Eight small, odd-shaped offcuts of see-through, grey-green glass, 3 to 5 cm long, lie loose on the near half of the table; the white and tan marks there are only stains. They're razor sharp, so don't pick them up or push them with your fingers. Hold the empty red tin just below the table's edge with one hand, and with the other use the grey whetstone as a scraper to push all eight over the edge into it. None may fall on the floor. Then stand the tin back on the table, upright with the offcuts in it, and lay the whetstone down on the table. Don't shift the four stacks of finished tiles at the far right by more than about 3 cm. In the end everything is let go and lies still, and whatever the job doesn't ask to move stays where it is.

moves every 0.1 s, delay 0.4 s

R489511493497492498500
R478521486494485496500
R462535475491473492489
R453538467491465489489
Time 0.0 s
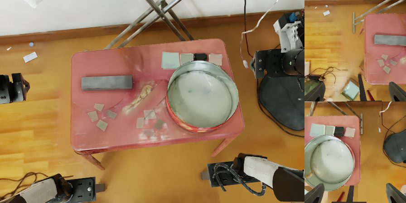C570 R579639328495588547600501510094 L402638310495588547600501510094

R450541463491461487488
R453541464491460486493
R455543467490460486490
R456544468490460486493
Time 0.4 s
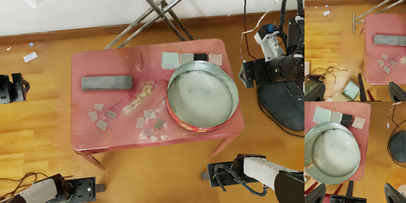C570 R570648323489593536596501527087 L402638310495588547600501510094

R456545469490460486490
R455548470489461486493
R462544476491467488493
R469537480493473490500
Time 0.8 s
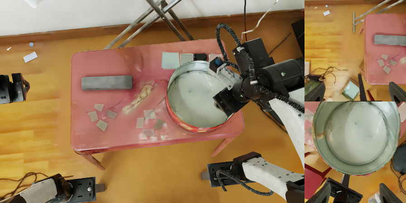C570 R552663309488598517574498567073 L402638310495588547600501510094

R483520490497484494500
R494509497500491496500
R502503501501496497500
R505502500500498497500
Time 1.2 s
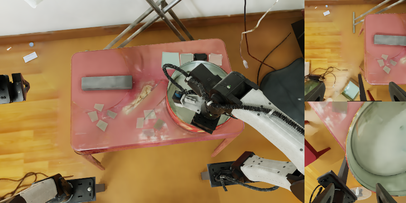C570 R537678297496600500540501592063 L402638310495588547600501510094

R506502499500498496500
R506502498499498496500
R506502498499499496500
R505501498499499497500
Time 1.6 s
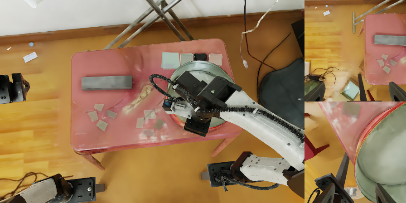C570 R533682296497600499532502595062 L402638310495588547600501510094

R504501497499499497500
R504501496
R503501496
R502500496
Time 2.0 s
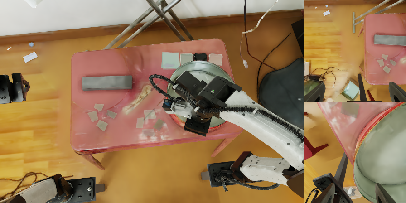C570 R533682296498600500530500595062 L402638310495588547600501510094

R501500497
hold
hold
hold
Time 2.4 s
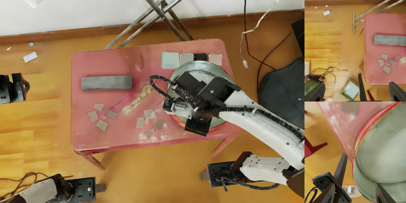C570 R534682296500600500530500595062 L402638310495588547600501510094

hold
R500511499
R501523498
R500536499
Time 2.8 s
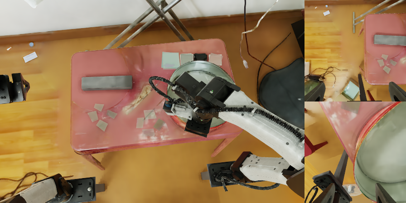C570 R534682295501600499529501596062 L402638310495588547600501510094

R495541505503501504500
R490538510505501506500
R487534513505501506500
R485521514506501507500
R486510514506501507500
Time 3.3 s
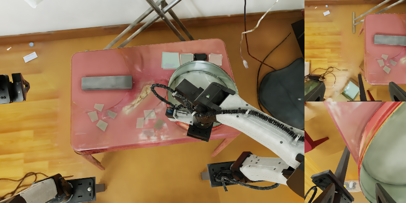C570 R538691292506600494529504596062 L402638310495588547600501510094

R487502512505501506500
R489499510504501505500
R491499508504501504500
R492499508503501504500
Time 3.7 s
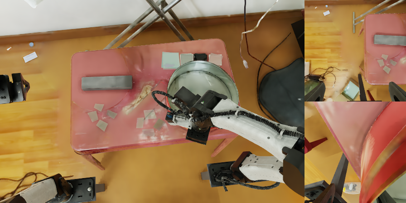C570 R538701292506600495529503596062 L402638310495588547600501510094

R493499506503501504460
R495499504502501503460
R497499503501501502460
R499499501500501501477
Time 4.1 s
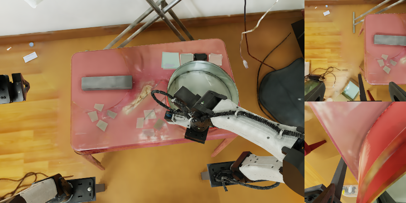C570 R537701293504600497529502596062 L402638310495588547600501510094

R500499500500501501490
R501499498
R501499498
R500499498
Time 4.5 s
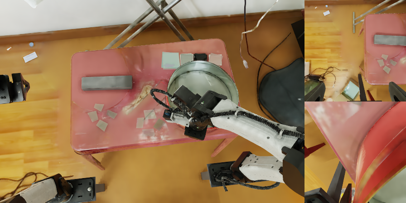C570 R535701295501600499529500596008 L402638310495588547600501510094

R500499498
R500499498
R500499498
R500499498
R500499498
R500499498
R500499498
R500499498
hold
R500499498
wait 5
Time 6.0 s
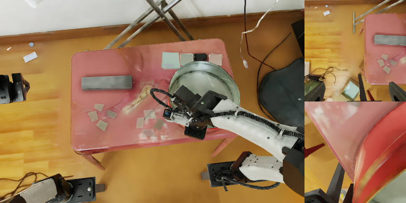C570 R535701295501600500529500596004 L402638310495588547600501510094

R501488499
R501476499
R500463500
R499453503
R496456501504495499496
R494462495505492498496
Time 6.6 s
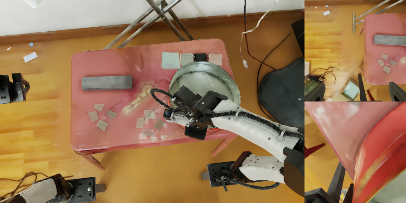C570 R535700294501600498530501596004 L402638310495588547600501510094

R489477483505486497496
R484486475505483497496
R474492463506476499496
R465494455507471500496
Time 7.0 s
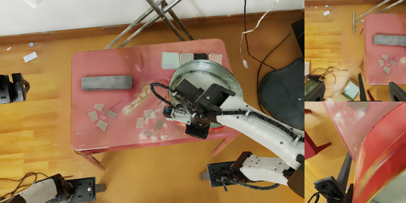C570 R534689292498600494529506595004 L402638310495588547600501510094

R463496444507466502496
R463498438507465503496
R470500434506466504496
R475503431506466504496
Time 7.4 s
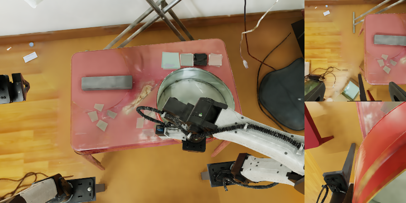C570 R529686278503600493507507599004 L402638310495588547600501510094

R482505433505469505496
R484505435505471507496
R484507445504476508496
R482509451504480509496
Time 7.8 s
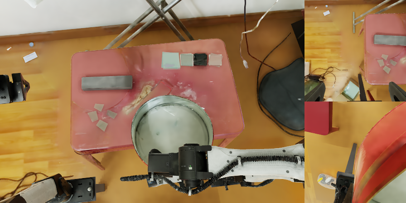C570 R524686253506600495465507593004 L402638310495588547600501510094

R479521462503485509496
R478531468503488509496
R477545480502493509496 L510509507499508501500
R481557490503496508496 L520518513498517502500
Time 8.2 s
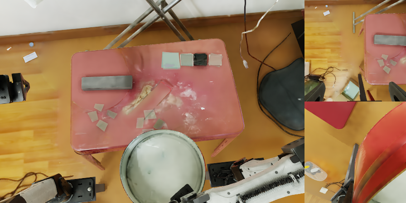C570 R527688231509600498435508576004 L402638310495588547600501510094

R482572496503498508496 L533530523497529503500
R479582496502498509496 L540534530497537504500
R476586494501498510496 L544536535498542504500
R473585493500498512496 L545535536498544504500
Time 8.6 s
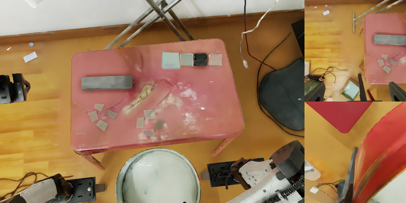C570 R527698222509600498426508567004 L403640310496588546600501507094

R470571492499498514496 L545533534499545504500
R470559493499498514496 L546533533499546503500
R469542503499498514496 L546533531499547503500
R471533514500498512496 L546533530498547502500
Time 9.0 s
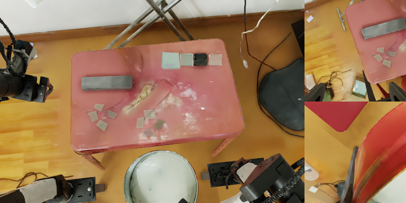C570 R530722223514599501427509568004 L414652318507592538596503474094

R473519531502498510496 L547530531499547502500
R475510543503497508496 L548527532500547501500
R477502553504495507496 L549527531500547501500
R478497558504493507496 L549530529498547500500
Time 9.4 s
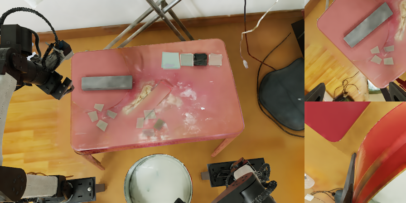C570 R527739222510600499427508568004 L427665328518595525576503435094

R477494553504491507496 L543528523497542500500
R477491546505490508496 L538525515495537500500
R482494530505489507496 L524514501495526500500
R488496518506490505496 L514504492495516499500
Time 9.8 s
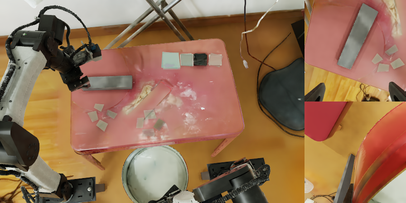C570 R523742234508600496431509572004 L440677340523596513540502408094

R491498512506491504496 L506498486495509498500
R491498510506493504496 L504496488495505498500
R490498510506494505496 L504496489495504498500
R489498510506495505496 L504496489495503498500
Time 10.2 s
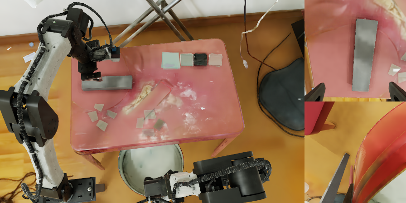C570 R519740245506600494430508571004 L450686349524597505509503400094

R489498510506496505496 L504498491496502498500
R490498509506498505496 L503501493496501499500
R491499507504499504496 L502502495497501499500
R492499504503500503496 L502502498
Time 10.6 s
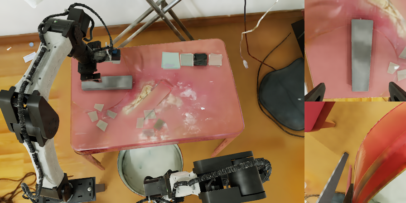C570 R519740245506600495427508568004 L450685348524597504505502400094

R494500502 L502502499
R495500501 L501502501
R495500499
R496500499
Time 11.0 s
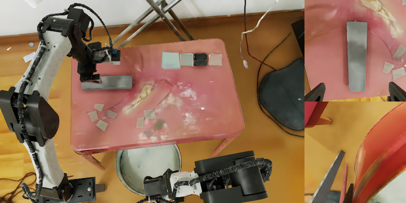C570 R518740247504600499425504566004 L451685346525597500503499400094

R497500499
R497500499
R498500499
hold
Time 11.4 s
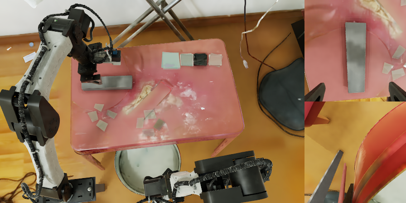C570 R518740248503600501424502565004 L451685346526597499503498400094

hold
hold
hold
hold
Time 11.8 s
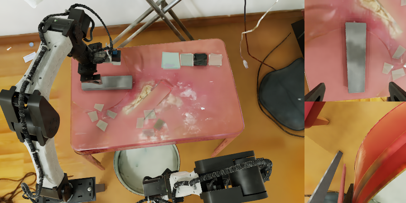C570 R517740247502600500424501565004 L451685346526597499503498400094

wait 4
L501508500
L502516500
L503531500
L503541499
L503536502
L502531505503498500500
L502527507504498500500
L501527504502498500500
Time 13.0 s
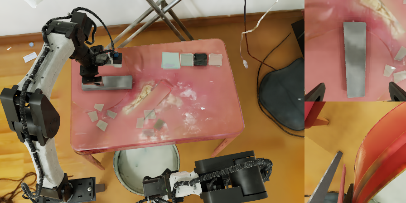C570 R517740247502600500424501565004 L452690345525597498502497400094

L500524503
L499521502
L499516501
L499515500
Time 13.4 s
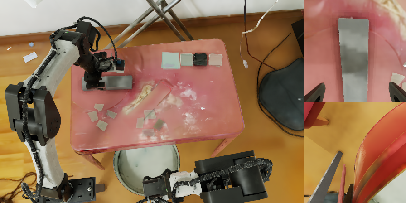C570 R517740247502600500424501566004 L453699345526597498501498400094

L499515499
L498517498
L498517497
L498517497
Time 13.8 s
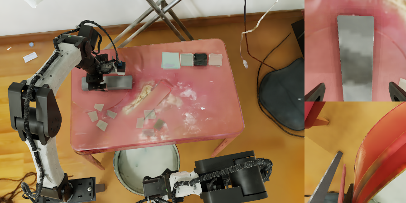C570 R517740247502600500425501566004 L453703346526597500501499400094

L498514497
L498511497
L498509498
L498508497
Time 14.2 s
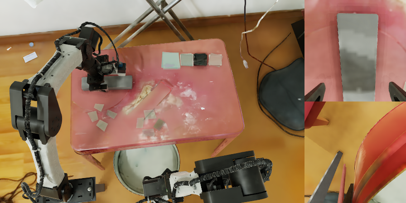C570 R517740247502600500425501566004 L453706346526597500501500400094

L498508496
L498508496
L498506497
L499503499
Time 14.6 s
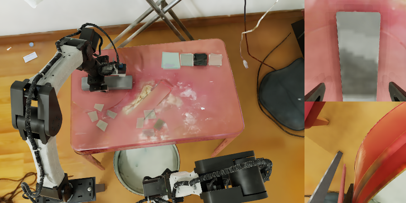C570 R517740247502600500425501566004 L453707346526597500501500400094

hold
hold
hold
hold
